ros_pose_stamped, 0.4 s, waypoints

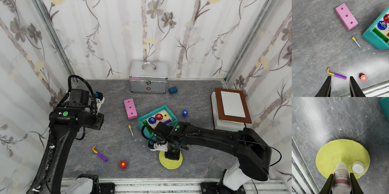R 158 -67 69, 1 3 -100, 98 -18 0, 28. L 245 266 255, 47 -16 -87, -32 -95 1, 31. Camera -127 59 881, 63 -1 -78, -1 -100 0
right_pose: {position: {x: 0.1579, y: -0.0671, z: 0.0692}, orientation: {x: -0.767, y: -0.642, z: -0.013, w: 0.009}}
right_gripper: {position: 0.0282}
left_pose: {position: {x: 0.2452, y: 0.2662, z: 0.2549}, orientation: {x: 0.954, y: -0.154, z: 0.254, w: 0.045}}
left_gripper: {position: 0.0306}

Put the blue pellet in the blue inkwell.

right_pose: {position: {x: 0.1539, y: -0.0737, z: 0.0655}, orientation: {x: -0.762, y: -0.648, z: 0.002, w: -0.003}}
right_gripper: {position: 0.0000}
left_pose: {position: {x: 0.2431, y: 0.2670, z: 0.2631}, orientation: {x: 0.950, y: -0.161, z: 0.262, w: 0.047}}
left_gripper: {position: 0.0302}
